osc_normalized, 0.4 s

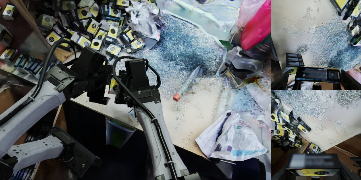R 307 188 156, 15 63 -76, -79 -39 -48, 72. L 284 217 163, 49 -8 -87, 82 39 42, 91. Camera 89 -42 800, 34 24 -91, 58 -81 0

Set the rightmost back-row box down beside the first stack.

[0.022, -0.169, -0.017, -0.080, 0.094, -0.104, -0.50, -0.070, 0.137, 0.071, 0.168, 0.109, 0.024, -1.00]
